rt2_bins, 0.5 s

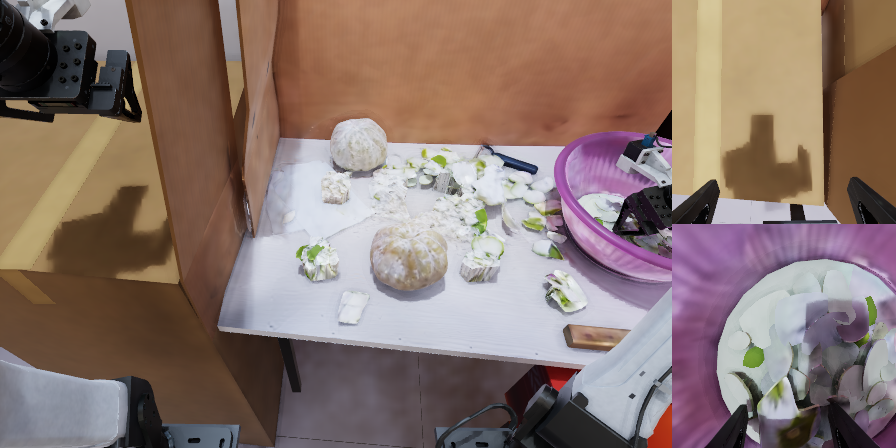R 344 -497 63, 27 9 -96, 26 -96 -2, 60. L 279 272 323, 48 0 -88, 0 -100 -1, 95. Camera -83 -1 568, 64 1 -76, 1 -100 0

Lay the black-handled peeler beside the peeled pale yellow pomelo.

0 145 143 191 117 126 162 92 128 128 128 128 128 128 0
